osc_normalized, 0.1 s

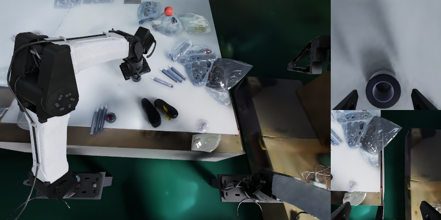R 270 -352 315, 47 1 -88, 0 -100 -1, 95. L 474 137 39, 37 19 -91, 45 -89 0, 72. Camera 33 -5 548, 44 -1 -90, 2 -100 2

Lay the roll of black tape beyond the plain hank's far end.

[0.000, 0.000, 0.000, 0.000, 0.000, 0.000, -1.00, 0.005, 0.005, -0.016, 0.000, 0.000, 0.000, -0.54]
